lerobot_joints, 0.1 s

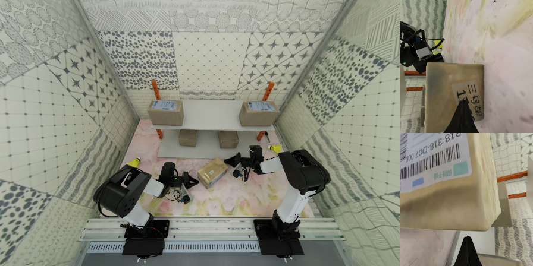R joints 9 110 38 32 -59 -109, 335 -108 51, 24 91 -34, 40 23 89, 0. L joints -22 96 16 41 55 109, 207 72 49, 10 -93 -36, -30 31 -90, 0. Camera -36 57 783, 63 0 -77, 0 -100 0
{"right_j1.pos": 9.1, "right_j2.pos": 109.8, "right_j3.pos": 37.6, "right_j4.pos": 31.5, "right_j5.pos": -59.5, "right_j6.pos": -108.9, "right_grip.pos": 0, "left_j1.pos": -21.9, "left_j2.pos": 96.0, "left_j3.pos": 15.7, "left_j4.pos": 41.4, "left_j5.pos": 55.1, "left_j6.pos": 109.4, "left_grip.pos": 0}

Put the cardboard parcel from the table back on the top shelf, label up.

{"right_j1.pos": 9.4, "right_j2.pos": 110.0, "right_j3.pos": 37.7, "right_j4.pos": 30.2, "right_j5.pos": -59.2, "right_j6.pos": -109.0, "right_grip.pos": 0, "left_j1.pos": -22.0, "left_j2.pos": 96.0, "left_j3.pos": 15.7, "left_j4.pos": 41.5, "left_j5.pos": 55.0, "left_j6.pos": 109.4, "left_grip.pos": 0}
